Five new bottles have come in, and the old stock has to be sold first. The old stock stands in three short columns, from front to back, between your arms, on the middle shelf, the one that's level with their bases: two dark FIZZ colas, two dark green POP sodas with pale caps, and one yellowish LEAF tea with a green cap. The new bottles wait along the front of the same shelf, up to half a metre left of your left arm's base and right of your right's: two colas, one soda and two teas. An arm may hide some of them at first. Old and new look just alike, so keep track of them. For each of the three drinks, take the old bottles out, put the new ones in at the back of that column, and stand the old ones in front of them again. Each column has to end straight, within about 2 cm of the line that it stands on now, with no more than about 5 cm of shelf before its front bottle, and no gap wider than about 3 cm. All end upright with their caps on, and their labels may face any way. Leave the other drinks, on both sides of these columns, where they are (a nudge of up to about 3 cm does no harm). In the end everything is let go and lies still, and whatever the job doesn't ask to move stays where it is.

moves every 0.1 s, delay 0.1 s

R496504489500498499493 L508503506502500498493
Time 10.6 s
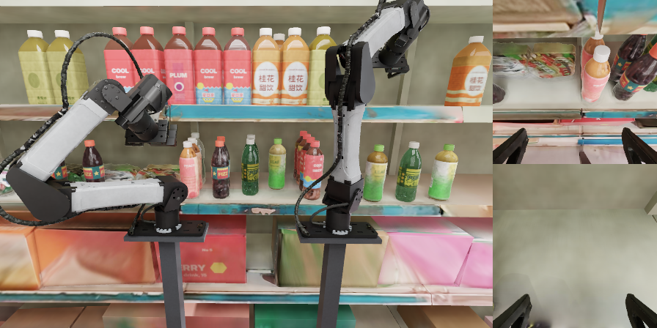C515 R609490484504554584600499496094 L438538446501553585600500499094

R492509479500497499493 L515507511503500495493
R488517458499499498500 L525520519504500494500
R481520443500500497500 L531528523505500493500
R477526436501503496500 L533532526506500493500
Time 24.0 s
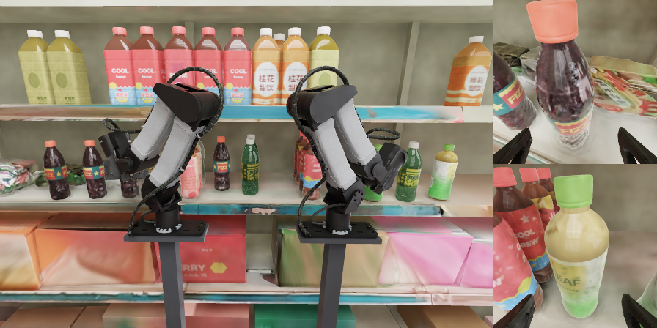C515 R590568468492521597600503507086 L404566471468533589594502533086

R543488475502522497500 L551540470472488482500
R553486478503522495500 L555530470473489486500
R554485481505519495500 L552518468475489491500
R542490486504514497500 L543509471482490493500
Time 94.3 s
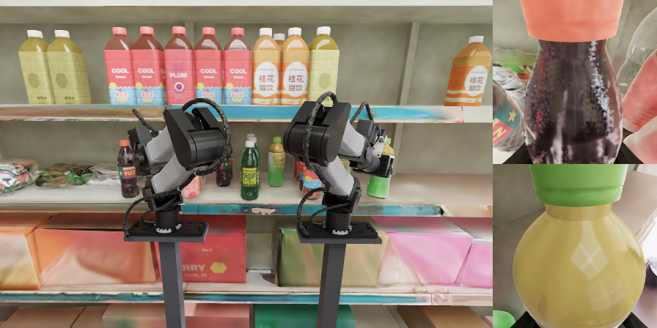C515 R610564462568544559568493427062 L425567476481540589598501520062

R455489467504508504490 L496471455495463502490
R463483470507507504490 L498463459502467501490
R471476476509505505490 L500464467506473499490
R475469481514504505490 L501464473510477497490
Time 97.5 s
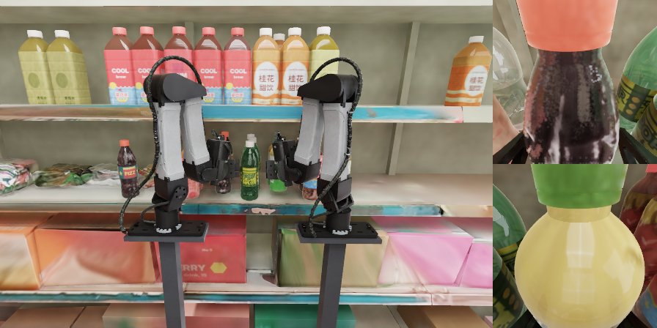C515 R534572494501521598600497500065 L481568494503517598600499497086

R500492502503500503521 L494501500
R500497501 L494501500
R500498501 L494501500
R500498501 L494501500
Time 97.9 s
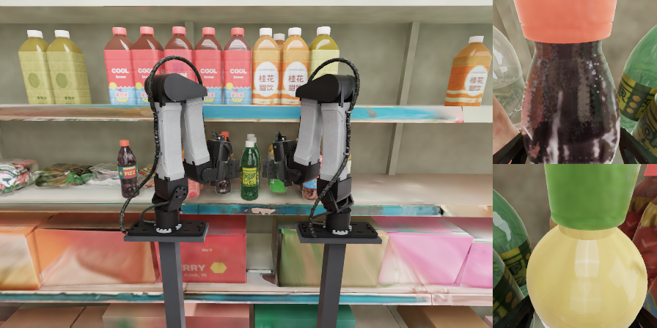C515 R533570494500519598600499500086 L481568494503517598600499497086

R500498501 L494501500
R500498501 L495501500
R500498501 L496501499
R500498501 L497501499
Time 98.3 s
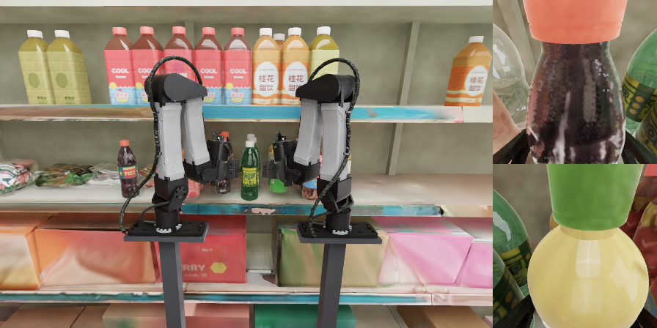C515 R534570494500519598600499500086 L480568494501517599600499499086

R500498501 L498501499
R500498500
R499498500
R499498500
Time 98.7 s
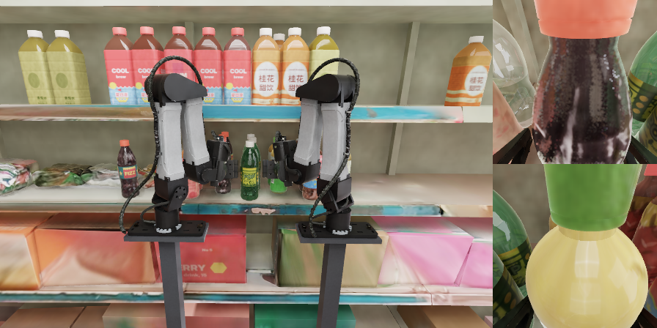C515 R534570494500519598600499500086 L480569494500517598600500500086

R500498500
R500498500 L496508491496498502500
R500497500 L491515482491496504500
R506507490496503498500 L489515473489496504500
R512516479490506496500 L491512470488496504500
R516522467486506494500 L489514467487496505500
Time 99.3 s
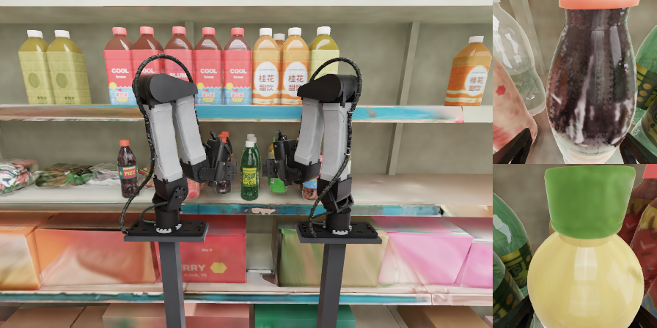C515 R534569493501520598600500499086 L478569488498523597600500502086

R517526458483505492500 L487517465485496507500
R517528455481504491500 L483518463483497508500
R518530454480502490500 L480517461482497508500
R520532453478500489500 L478514462481500508500
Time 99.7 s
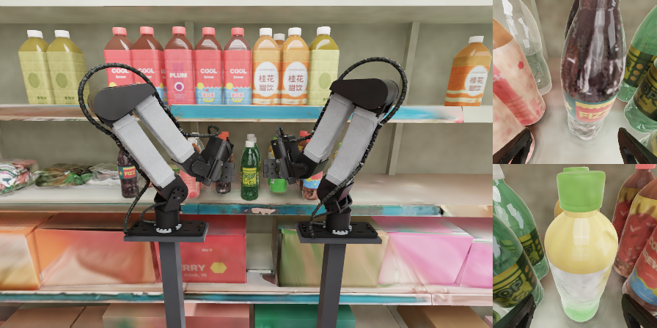C515 R533569481498529596600502501086 L476571477498534594600500502086

R522532452476497489500 L477512462479502508500
R526528452475495488500 L470509465478505509500
R529522453474493488500 L467508467476509509500
R532517456475489488500 L465502475479510507500
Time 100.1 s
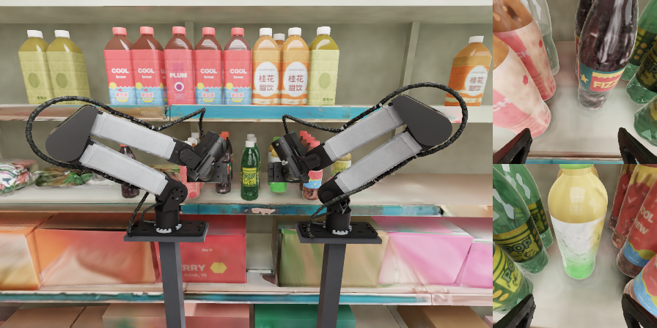C515 R536570469491544589600504508086 L469570469501546589600499499086

R534515457476486488500 L465498482482511506500
R533510468481486490500 L469493488488511505500
R531505477486487490500 L475489492494511504500
R524500488492487492500 L482485497500512504500
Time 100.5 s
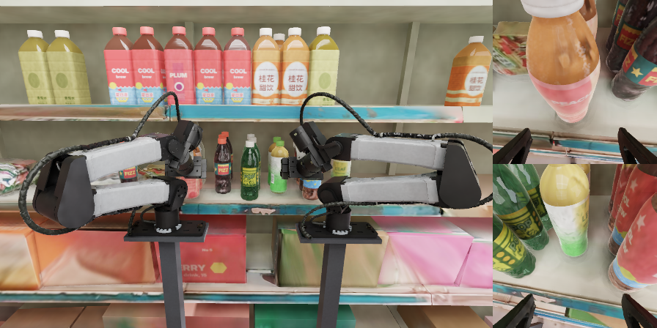C515 R546567461485554583599507513086 L450568466492556583600501509086

R514495495497486494500 L485479502505512504500
R508494499501484494500 L486473509511512506500
R504492501504482495500 L485466515517513508500
R506490502507483495500 L476459522524514512500
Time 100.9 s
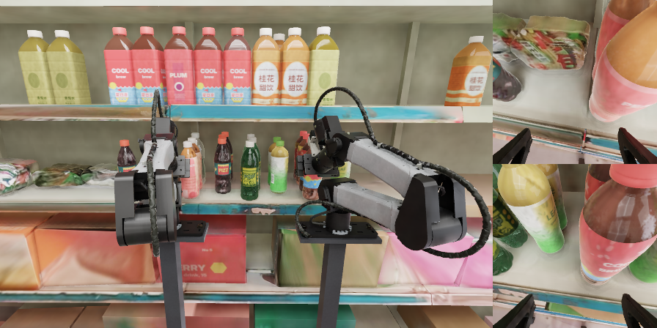C515 R557566462489556582599503511086 L437566466484554582598504517086

R508488502510484496500 L464457527528513516500
R509486503514485494500 L452467519527511517500
R510485504516486493500 L447470512527511519500
R515485507518486492500 L452471503525509517500
